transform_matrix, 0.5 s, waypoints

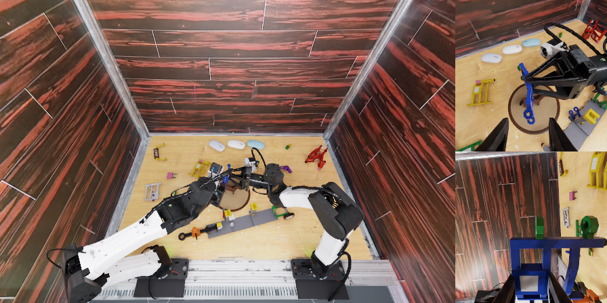R 322 39 200, 26 96 -5, -9 -3 -100, 35. L 247 85 261, 76 -39 -51, -47 -88 -2, 40. Camera -114 51 911, 62 0 -78, 0 -100 0
right matrix: 0.960 -0.094 0.263 0.322 -0.266 -0.026 0.964 0.039 -0.083 -0.995 -0.050 0.200; gripper: 0.035
left matrix: 0.445 -0.469 0.763 0.247 -0.258 -0.883 -0.393 0.085 0.858 -0.022 -0.513 0.261; gripper: 0.040

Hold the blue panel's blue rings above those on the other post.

right matrix: 0.970 -0.014 0.242 0.318 -0.242 0.023 0.970 0.043 -0.019 -1.000 0.019 0.219; gripper: 0.021
left matrix: 0.446 -0.476 0.758 0.247 -0.261 -0.879 -0.398 0.085 0.856 -0.020 -0.516 0.260
